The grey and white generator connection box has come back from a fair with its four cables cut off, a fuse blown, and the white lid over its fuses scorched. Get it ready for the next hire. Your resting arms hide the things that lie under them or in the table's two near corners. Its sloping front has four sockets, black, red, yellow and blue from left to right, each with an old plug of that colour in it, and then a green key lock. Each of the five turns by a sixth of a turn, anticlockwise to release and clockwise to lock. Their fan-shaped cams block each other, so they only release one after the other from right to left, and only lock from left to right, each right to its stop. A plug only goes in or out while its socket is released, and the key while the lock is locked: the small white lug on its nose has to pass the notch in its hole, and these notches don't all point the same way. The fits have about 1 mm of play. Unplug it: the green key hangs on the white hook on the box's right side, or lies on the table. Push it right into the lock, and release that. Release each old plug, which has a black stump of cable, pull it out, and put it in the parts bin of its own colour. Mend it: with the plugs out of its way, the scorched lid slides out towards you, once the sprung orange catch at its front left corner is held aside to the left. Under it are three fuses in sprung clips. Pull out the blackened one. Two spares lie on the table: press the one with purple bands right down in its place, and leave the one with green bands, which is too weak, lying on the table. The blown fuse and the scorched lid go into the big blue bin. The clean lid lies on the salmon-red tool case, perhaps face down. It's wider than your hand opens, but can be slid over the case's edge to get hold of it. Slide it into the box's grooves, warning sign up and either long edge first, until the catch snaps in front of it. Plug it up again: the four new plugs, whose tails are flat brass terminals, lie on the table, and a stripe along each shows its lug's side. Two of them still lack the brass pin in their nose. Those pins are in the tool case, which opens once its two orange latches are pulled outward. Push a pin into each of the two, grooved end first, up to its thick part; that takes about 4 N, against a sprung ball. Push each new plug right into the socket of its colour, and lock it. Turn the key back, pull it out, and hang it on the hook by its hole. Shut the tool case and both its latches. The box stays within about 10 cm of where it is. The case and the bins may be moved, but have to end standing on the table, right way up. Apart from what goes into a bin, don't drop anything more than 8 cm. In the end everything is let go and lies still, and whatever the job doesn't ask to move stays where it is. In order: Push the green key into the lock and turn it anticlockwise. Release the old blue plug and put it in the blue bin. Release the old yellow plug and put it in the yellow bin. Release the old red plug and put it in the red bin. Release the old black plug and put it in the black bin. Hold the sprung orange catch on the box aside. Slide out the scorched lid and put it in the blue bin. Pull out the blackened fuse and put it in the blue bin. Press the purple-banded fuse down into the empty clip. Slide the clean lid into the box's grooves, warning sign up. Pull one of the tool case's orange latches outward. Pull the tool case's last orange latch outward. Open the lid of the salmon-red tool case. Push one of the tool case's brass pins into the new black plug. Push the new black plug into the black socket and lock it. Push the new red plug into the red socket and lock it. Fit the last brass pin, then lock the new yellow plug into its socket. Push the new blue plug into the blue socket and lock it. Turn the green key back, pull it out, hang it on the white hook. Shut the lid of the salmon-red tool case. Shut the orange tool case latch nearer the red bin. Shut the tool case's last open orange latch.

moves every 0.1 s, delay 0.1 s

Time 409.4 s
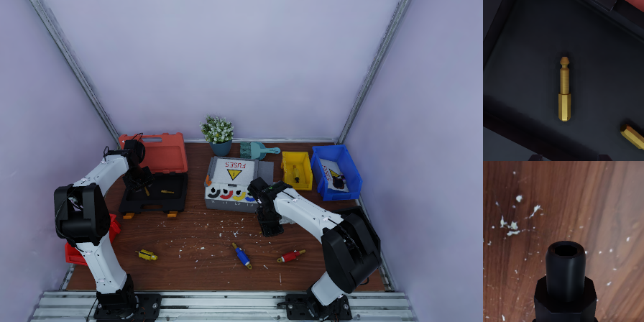C550 R524702338502600499522498403026 L397701387489598518585500553034

L499521499
L499521498
L499521498
L499521498
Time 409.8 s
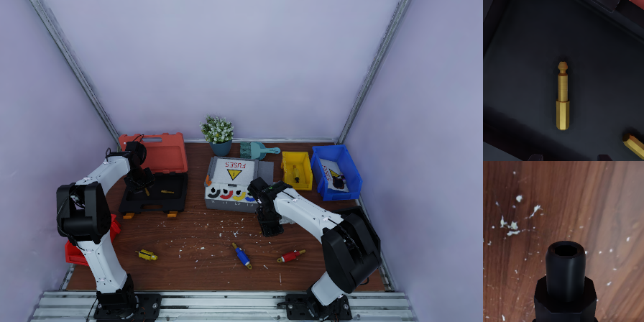C550 R524702338502600499522498403026 L397704388489598518585500553034

L498521498
L498521498
L498522498
L498521498
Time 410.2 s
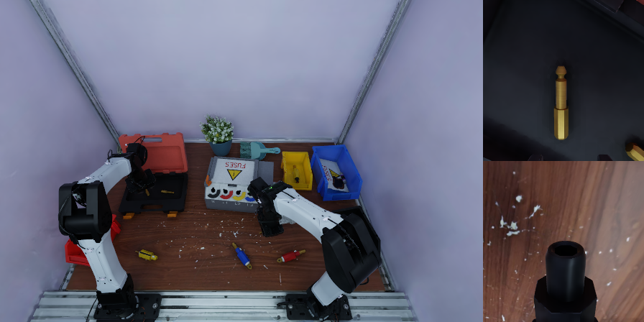C550 R524702338502600498522498403026 L397707388489598518585500553034

L497522497
L497521497
L497521497498501499500
L497521497
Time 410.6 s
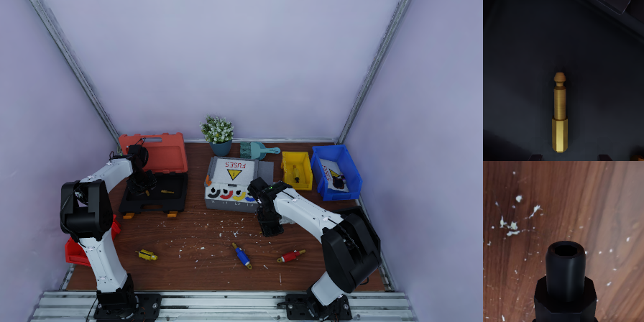C550 R524702338502600498522498403026 L397709389489598518585500553034

L498522497
L499522497
L499519497
L500516496
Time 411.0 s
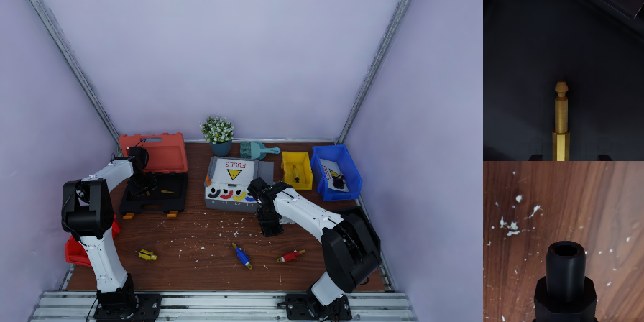C550 R524702338502600498522498403026 L396712390489598518584500554034

L500513495498502499490
L500512495498502499490
L500512494498502499495
L500512494498502499500
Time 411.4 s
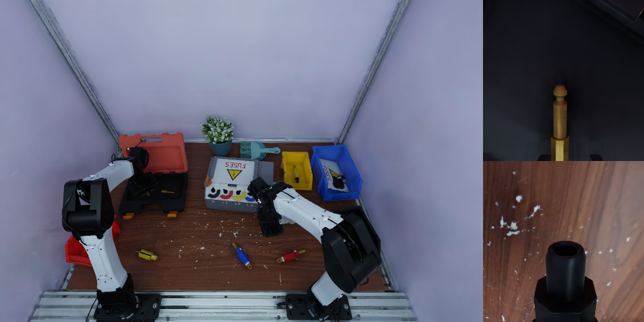C550 R524702338502600498522498403026 L396713390489598518584500554025

L500510495
L501506498
L501503500500501499475
L502502500500500499475
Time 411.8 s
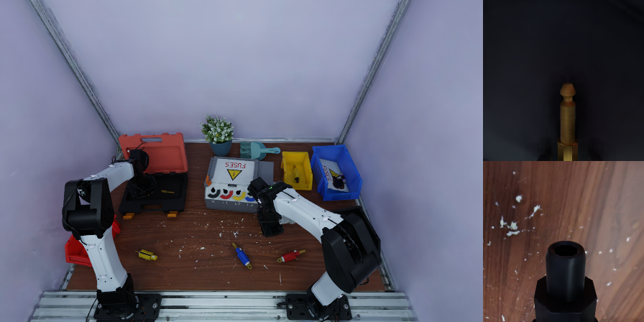C550 R524702338502600498522498403026 L396716389489598517585500553018

L501501500499500499490
L501501499499500499490
L501501499499500500490
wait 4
R499495496502496501490 L503486497
R497491492505492502490 L505472494
R495487489507488502490 L507458492
